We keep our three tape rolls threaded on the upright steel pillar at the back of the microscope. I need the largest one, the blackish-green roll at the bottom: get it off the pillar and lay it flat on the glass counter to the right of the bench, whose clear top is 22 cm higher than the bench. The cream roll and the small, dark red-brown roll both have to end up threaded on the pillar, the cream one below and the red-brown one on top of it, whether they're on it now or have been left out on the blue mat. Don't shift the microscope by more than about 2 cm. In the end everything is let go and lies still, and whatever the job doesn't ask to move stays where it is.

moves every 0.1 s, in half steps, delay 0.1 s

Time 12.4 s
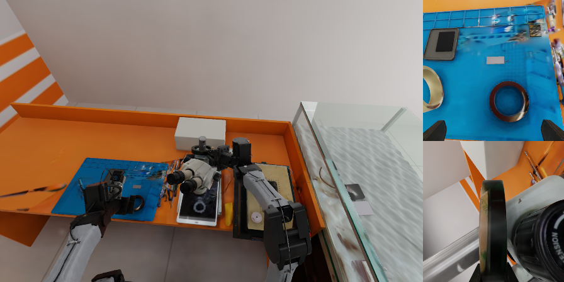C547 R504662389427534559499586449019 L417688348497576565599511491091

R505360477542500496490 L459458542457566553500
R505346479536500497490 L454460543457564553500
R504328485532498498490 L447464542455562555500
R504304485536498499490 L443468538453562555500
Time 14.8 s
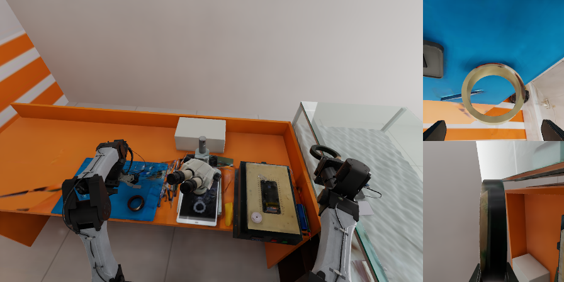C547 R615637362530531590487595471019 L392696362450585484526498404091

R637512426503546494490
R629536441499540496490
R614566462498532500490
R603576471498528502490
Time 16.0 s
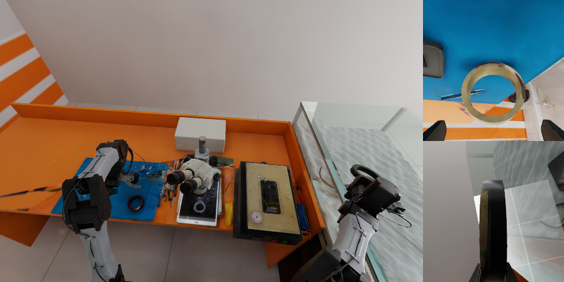C547 R648648350558531575481595476019 L392696362449585484526498404091

R497488494
R497484494
R497486496
R498490498
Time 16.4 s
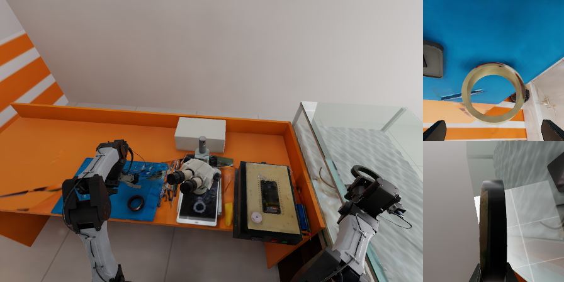C547 R648648349559530575481595477019 L392696362449585484526498403091

R500496500
hold
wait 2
R502512500 L486522498500502500500
R502526502 L469544494500506500500
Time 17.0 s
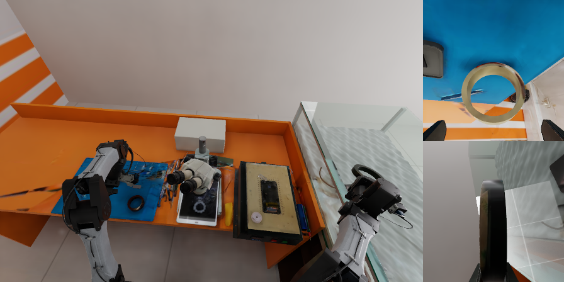C547 R648646349559529575482596478019 L392696362449585485526498403091

R504538501 L460558485498506498500
R505546503 L451556479494504499500
R505538503 L455544480
R505534503495500505490 L463538483
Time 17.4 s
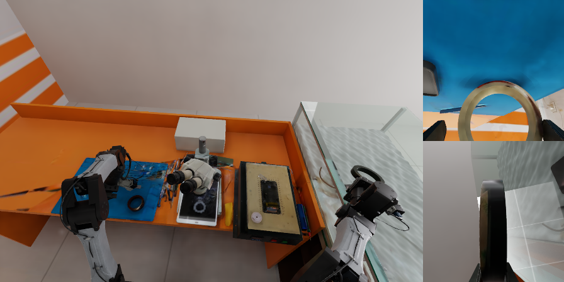C547 R648649349560527576484596479019 L387706362449585488524500403091

R507532505488500512519 L476526487494502499500
R507532507478500519519 L484516488
R512526510475500522513 L487506492
R516504516478500515500 L489504493
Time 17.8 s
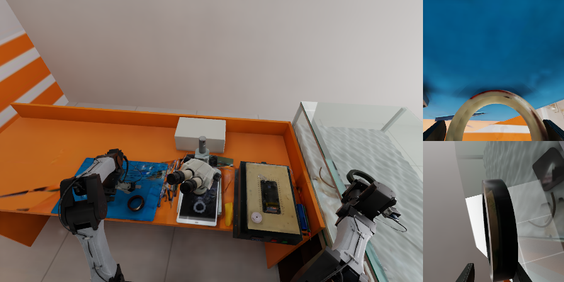C547 R647654348557538573475593471036 L385709361449585487522499403091

R517504518476498514500 L489504493
R515512518474498516500 L487504494
R513510518483498508500 L489504495498498500462
R511506519490498501500 L494502497498498500462
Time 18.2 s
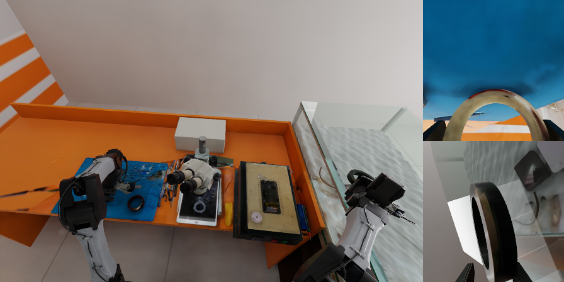C547 R648654348553552567466585461036 L384710360449585487523498403086

R506508515494496501500 L498500498500500500473
R506510513494496501500 L498500500500500500473
R506512513494496501500 L498500498500500500473
R497506506494496501500
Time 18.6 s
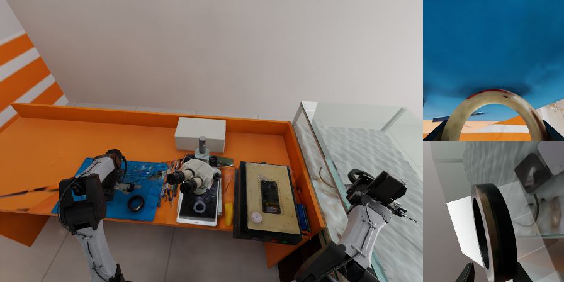C547 R649654348553553566466585460036 L384710360449585486523498403081

R489498495
R482484484 L500478500502498500490
R479472479 L502456500502496498490
R471446470 L520422511518486483490
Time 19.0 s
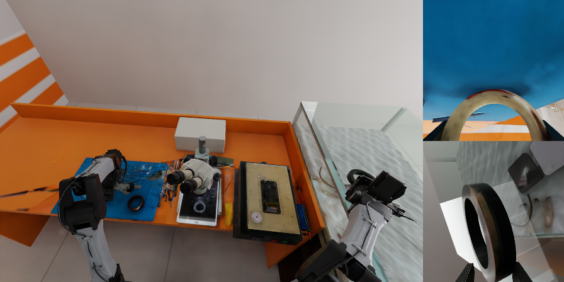C547 R648656347552556565464583457036 L384709359450585485523496403081

R465428465503498495500 L537392533541476472490
R462410463505498495500 L558372550559466461490
R466396462507498493500 L572358552568460454490
R468390458507498493500 L591358556570456450490
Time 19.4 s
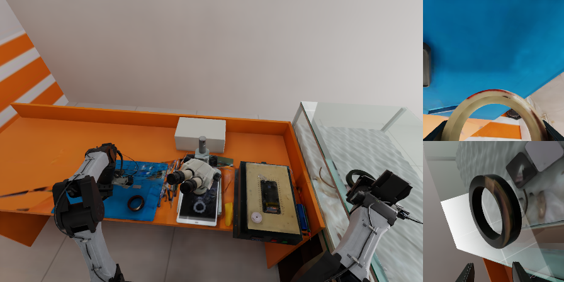C547 R643648342551558564463582455036 L388699360462592488533501405081

R466392458507498495500 L607364556567456446490
R476420473507498495500 L628370561565456444490
R486452488507496495500 L642368563563458443490
R491480495 L661364564563460443490
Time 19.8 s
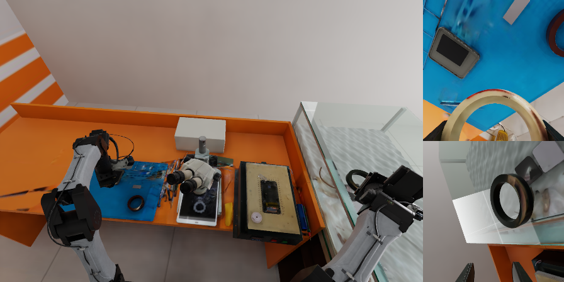C547 R639634337553555564465583457036 L400683368484598510555517418081

R493492495 L668360561560460441490
R493492495 L668358557560458439490
R493492495 L664354558560458439490
R494490497 L662354548558458437490
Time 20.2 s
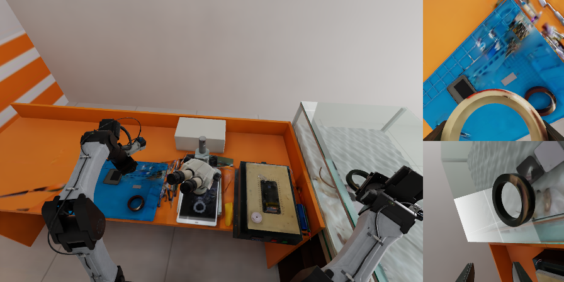C547 R639634336552555565465583457036 L422668378503593536573523435081

R494490499 L659354542554458438490
R496490499 L656360535550458436490
R498492498 L652368529545460435490
R500496498 L643386522538464442490
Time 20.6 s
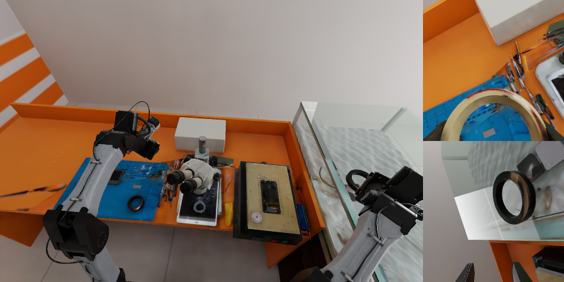C547 R638633336552555566466584457036 L447650390517575564588518456081

L633402516531470449490
L627432510521484461490
L625454513514498472490
L628476516508510483490
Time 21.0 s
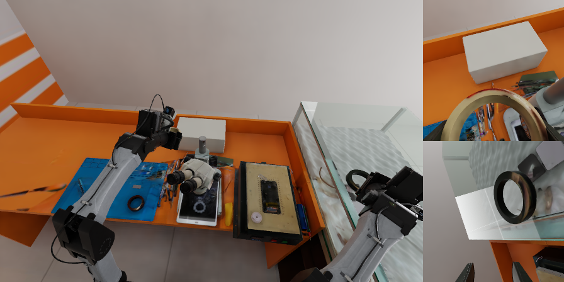C547 R638633336552554566466584458036 L470640395525559577594504466081

L634486518507518489490
L637484515507522491490
L639476513509526491490
L598466504509518491490
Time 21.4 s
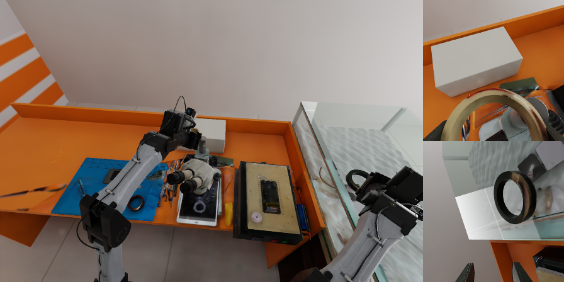C547 R638633336552554566466584458036 L490645399533559573591502458081

L555464492507512491490
L527458488507506491490
L518452487507506491490
L518454487507506491490
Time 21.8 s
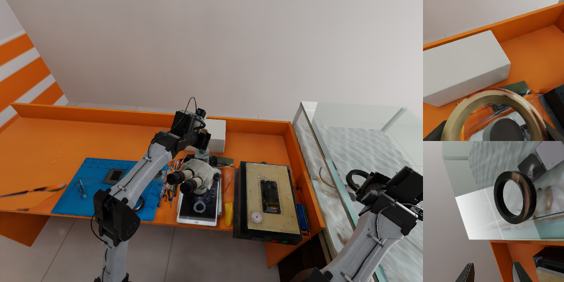C547 R638633336552554566466584458036 L497646400536559572589502454081

L518454487507506491490
L517464490505504493490
L514474488503504495490
L511482490
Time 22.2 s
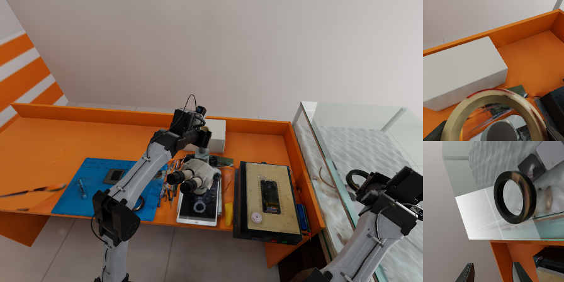C547 R638633336552554566466584458036 L499642400539556573588500453081

L503490494
L499490496
L498492498
L498492498
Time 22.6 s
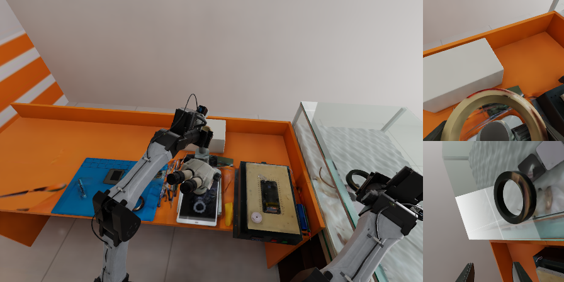C547 R638633336552554566466584458036 L500641399540556572588500452081

L498494498
L498494498
L498494498
L498494498
L498494498
L498494498
L498494498
L498496498
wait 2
L500504502
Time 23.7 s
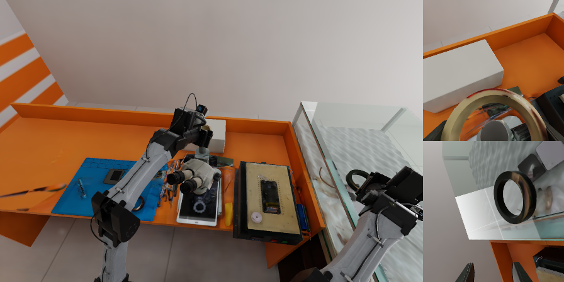C547 R638633336552554566466584458036 L500640399540555573588500452081

L500506502
L500506502
L501510504500498500490
L501516508502500500490
L503534506
L500558500
L497572496490500503490
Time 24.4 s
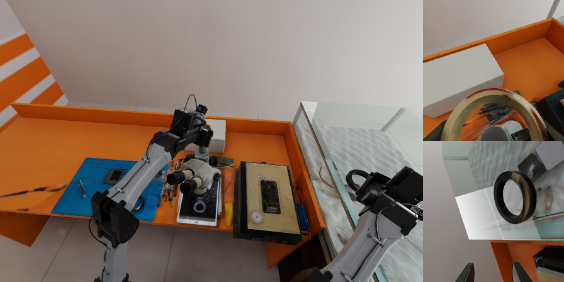C547 R638633336552554566466584458036 L500641400541552574588500452081

L497574494486500502490
L497574492474500502490
L499576490464500501490
L501578494459500498490
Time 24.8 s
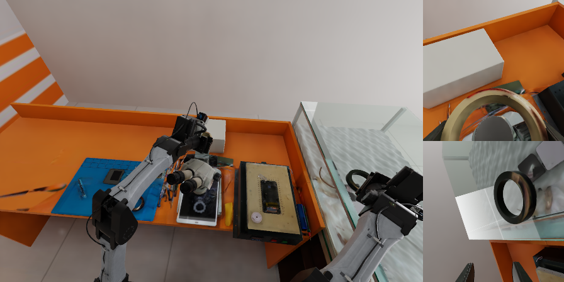C547 R638633336552554566466584458036 L500651398540560569588498452081

L509580505461500495490
L505584509463498497490
L505584507465500497490
L507568507475502497490
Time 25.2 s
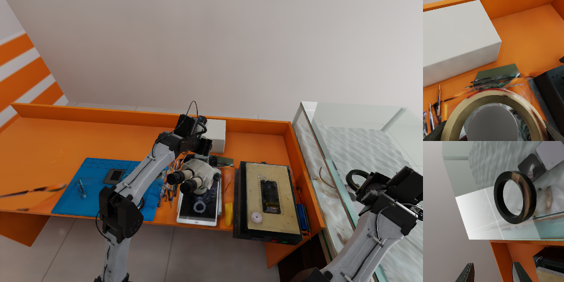C547 R638633336552554566466584458036 L499658396539571559588490454081

L507552505483502496490
L507542505488502498514
L506540503488502498512
L506540503488502498510
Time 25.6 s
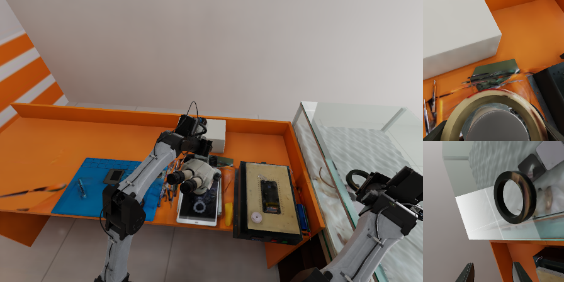C547 R638633336552554566466584458036 L500660396540573556588487454087

L503540506490500499500
L499536508492500501500
L497524506
L495512505
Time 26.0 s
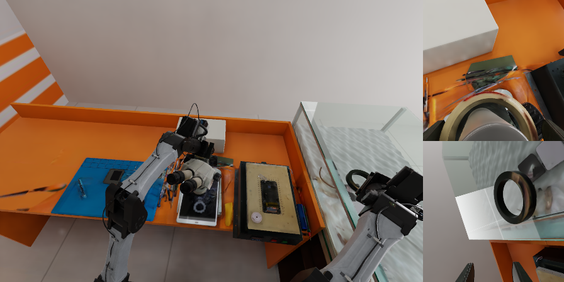C547 R638633336552554566466584458036 L501664396541575552587484454091

L494502503
L489482491
L483466480
L473436469
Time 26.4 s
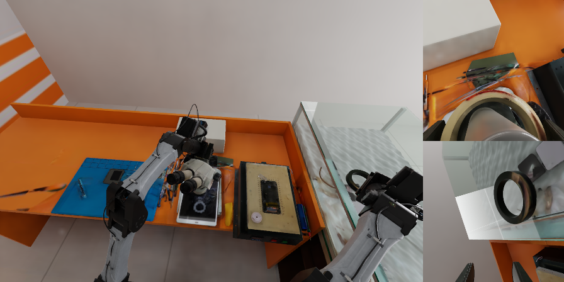C547 R638633336552554566466584458036 L500666396540576550588484454092

L468402462506500497500
L466362456513500494500
L465338452517500494500
L429356453517502494500
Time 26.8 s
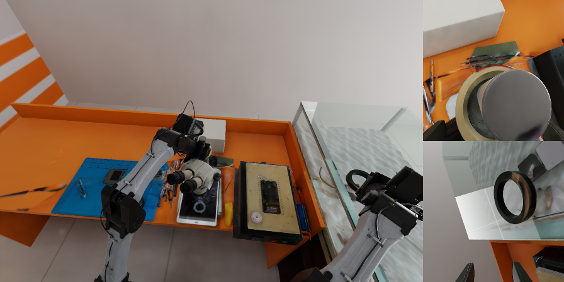C547 R638633336552554566466584458036 L495660390538580546588483456092

L391388461517502494500
L365432456514498498500
L365470444510498503500
L388518425513492504500
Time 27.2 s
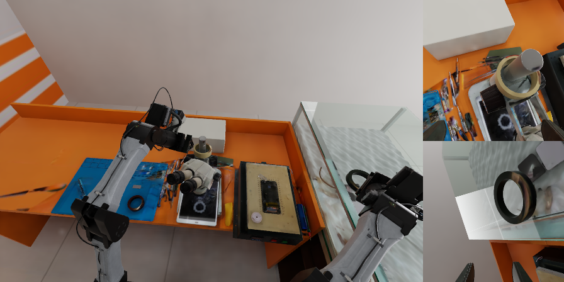C547 R638633336552554566466584458036 L476644385538576553590483460092

L403550413517486508500
L405576396516478510500
L400586395516470512500
L393594398516464514500
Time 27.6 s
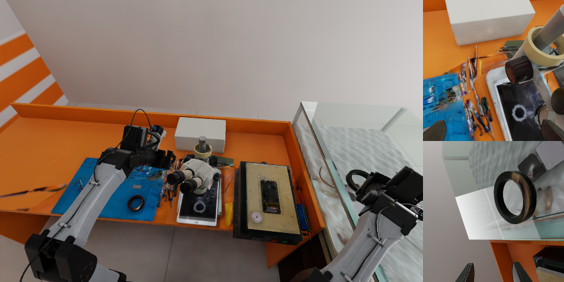C547 R638633336552554566466584458036 L460653372533571562593486466092

L389598402516460512500
L388600405514458512500
L388602405514458512500
L390604406514458512500
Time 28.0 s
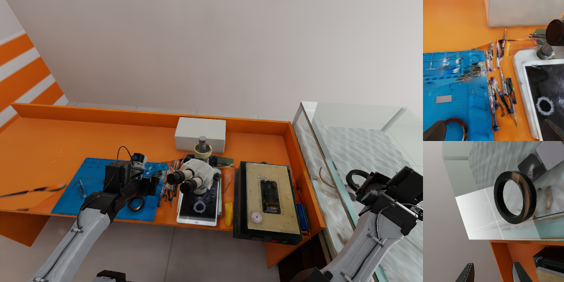C547 R638633336552554566466584458036 L443669356517565574598493484092

L394604408514460512500
L413612429512466510500
L432618451507474509500
L460630477501486506500
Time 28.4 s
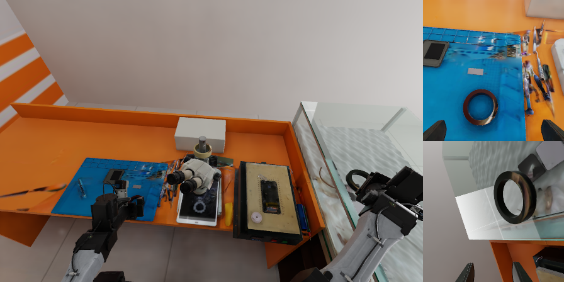C547 R638633336552554566466584458036 L428685343499557582600497503092

L477638493495492505500
L491600493493498505500
L495570478486498504500
L496522484497500505500
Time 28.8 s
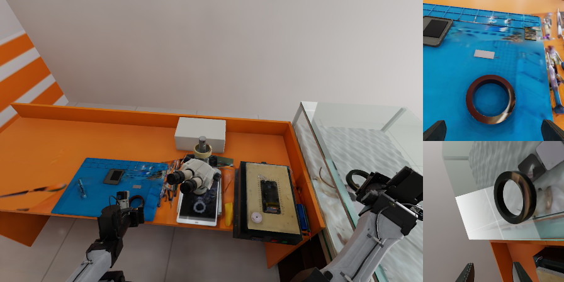C547 R638633336552554566466584458036 L424702343495558581600497508092

L495506493501500506500
L495506491501500506500
L497508490501500506500
L497508490
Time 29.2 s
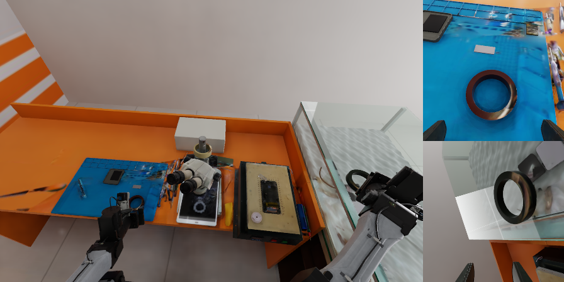C547 R638633336552554566466584458036 L424703343495558581600497508092

L497504494
L497502496
L498500498
hold
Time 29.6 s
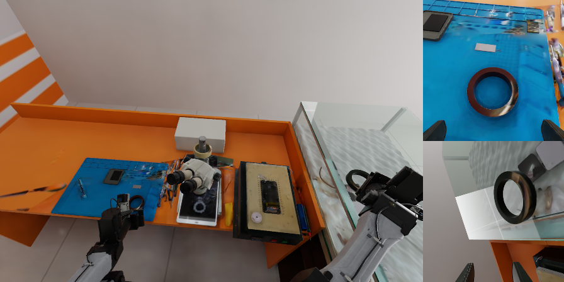C547 R638633336552554566466584458036 L424704342494558581600499508092

hold
hold
hold
L498520527
L493542553500498500500
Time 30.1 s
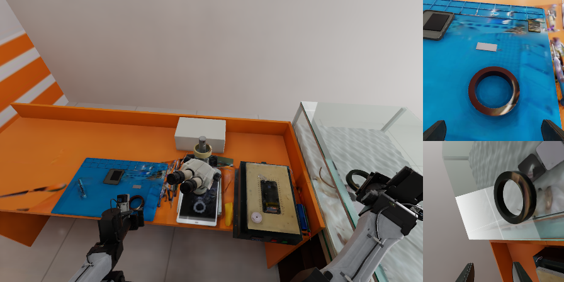C547 R638633336552554566466584458036 L424703343494556583600499508092

L492564558492498499500
L492564556490498499500
L494528559
L494516557
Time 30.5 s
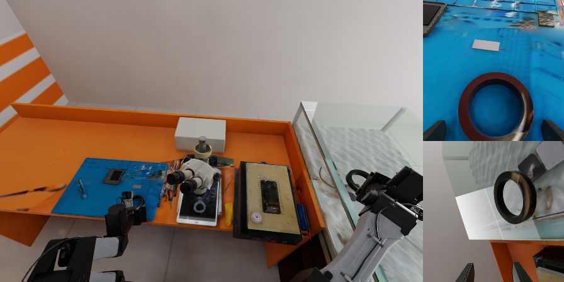C547 R638633336552554566466584458036 L423714350493558581600500509092

L497506539
L498498527
L500498514
L500498514
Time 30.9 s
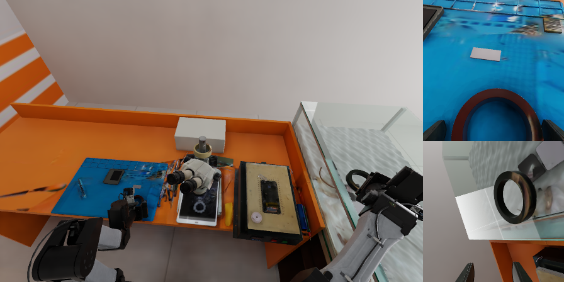C547 R638633336552554566466584458036 L422715355493558581600500509092

L500498514
L500498514
L499498510500500498460
L501500506500500498460
L501500504500500498472
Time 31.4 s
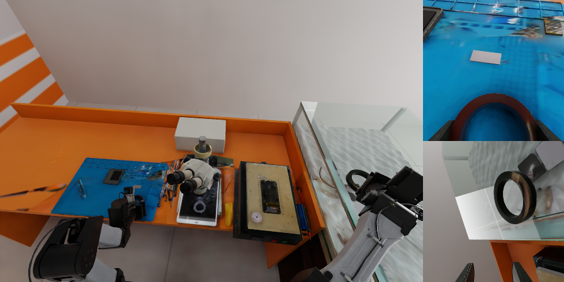C547 R638633336552554566466584458036 L422715356493558581600500509073

L501500504500500498472
L502500502500500498472
hold
hold
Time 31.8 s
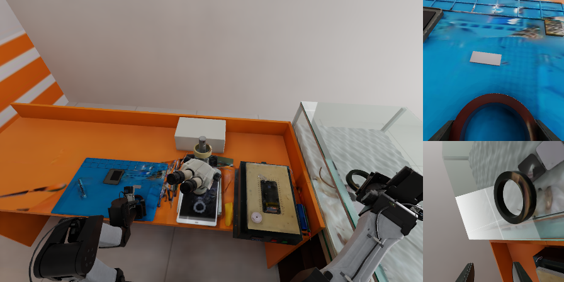C547 R638633336552554566466584458036 L422715356493558581600500509073

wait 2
L502478500
L502456500
L514414510504510499490
L525376531510518501490
L538344553518526501490
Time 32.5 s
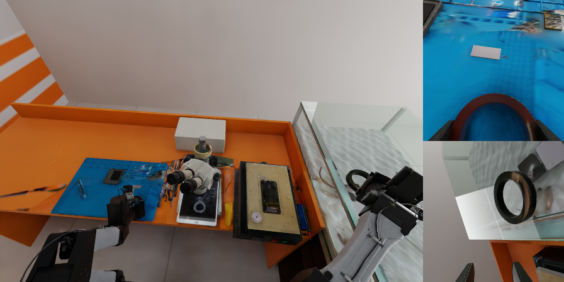C547 R638633336552554566466584458036 L422711355494564576600499509073

L549338558518530501490
L565348560514532502490
L575354562512532502490
L582358565512532502490
